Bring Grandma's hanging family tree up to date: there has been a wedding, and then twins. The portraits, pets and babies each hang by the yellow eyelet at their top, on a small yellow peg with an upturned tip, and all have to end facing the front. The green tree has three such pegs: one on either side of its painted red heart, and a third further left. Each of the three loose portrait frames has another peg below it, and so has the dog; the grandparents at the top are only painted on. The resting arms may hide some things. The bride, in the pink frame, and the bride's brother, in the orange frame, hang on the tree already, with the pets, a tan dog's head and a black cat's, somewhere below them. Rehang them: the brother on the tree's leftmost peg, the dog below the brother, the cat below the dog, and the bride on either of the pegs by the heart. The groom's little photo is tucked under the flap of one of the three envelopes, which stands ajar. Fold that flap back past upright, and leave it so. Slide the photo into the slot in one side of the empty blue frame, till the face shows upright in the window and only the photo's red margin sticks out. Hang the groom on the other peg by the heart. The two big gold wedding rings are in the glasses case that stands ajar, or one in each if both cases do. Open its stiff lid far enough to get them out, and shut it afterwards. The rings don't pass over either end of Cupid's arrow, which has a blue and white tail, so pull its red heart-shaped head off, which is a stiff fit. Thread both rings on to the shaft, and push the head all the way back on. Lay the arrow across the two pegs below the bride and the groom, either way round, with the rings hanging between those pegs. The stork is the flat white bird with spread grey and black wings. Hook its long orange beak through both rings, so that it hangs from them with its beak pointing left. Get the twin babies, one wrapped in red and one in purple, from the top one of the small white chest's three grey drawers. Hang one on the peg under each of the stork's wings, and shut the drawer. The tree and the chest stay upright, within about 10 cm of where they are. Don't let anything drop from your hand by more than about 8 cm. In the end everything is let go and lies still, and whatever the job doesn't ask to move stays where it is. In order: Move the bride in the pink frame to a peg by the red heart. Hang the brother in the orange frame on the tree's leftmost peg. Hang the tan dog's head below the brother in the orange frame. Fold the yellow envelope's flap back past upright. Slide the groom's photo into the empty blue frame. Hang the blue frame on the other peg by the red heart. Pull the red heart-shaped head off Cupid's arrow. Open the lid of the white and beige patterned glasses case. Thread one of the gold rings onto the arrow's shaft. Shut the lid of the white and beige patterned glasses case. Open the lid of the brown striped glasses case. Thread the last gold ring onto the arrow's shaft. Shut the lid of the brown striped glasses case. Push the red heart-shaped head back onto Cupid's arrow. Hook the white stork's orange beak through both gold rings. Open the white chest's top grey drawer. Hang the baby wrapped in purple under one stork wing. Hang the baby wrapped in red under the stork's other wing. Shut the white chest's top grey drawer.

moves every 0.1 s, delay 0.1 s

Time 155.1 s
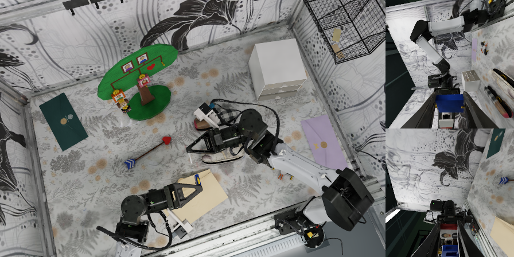C574 R499711293404503471498599517031 L509716267596501527496599513046

L500495498
L500496499
L500497499
L500497499
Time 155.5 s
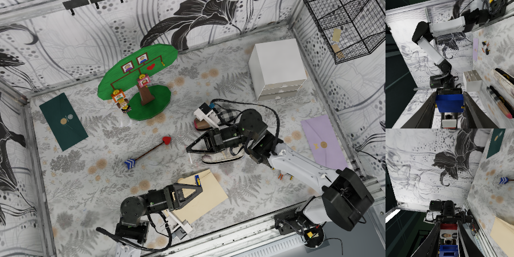C574 R499711293404503471498599517031 L509715267596500526496599515046

R499503498 L500497499
R499506496 L500497499
R499509495500500499490 L500497499
R499510495 L500497499
R499512495 L500497499
R500513495 L500497499
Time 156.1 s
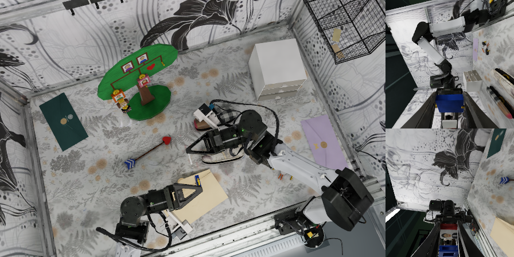C574 R499711292405503470498599517031 L509715267596500526496599515046

R500515494500501498490 L500498499
R500513495
R499509496
R500506498
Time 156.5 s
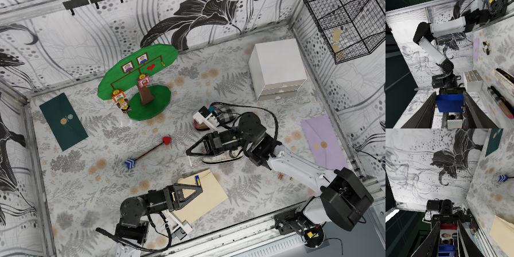C574 R499714291405504470499599516031 L509714266597499526497599516046

R500506498
R500506497
R500506497
R500506497
R500506497
R501506497
R501505498
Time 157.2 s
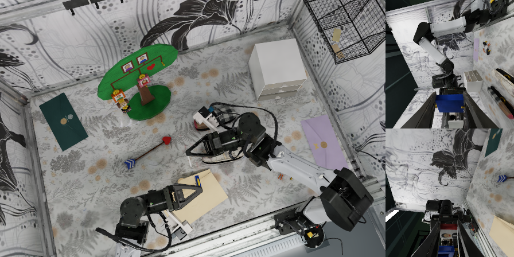C574 R499714291404504471499599516031 L509714266597499526497599515046

R501503499
hold
hold
R502502498
R503502496
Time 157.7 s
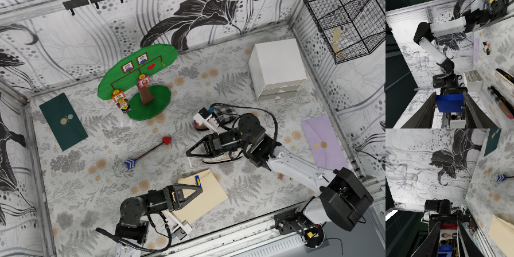C574 R499715291404505471500599516031 L509714266597499526497599515046

R502501496
R502497497
R501494498
R501494499
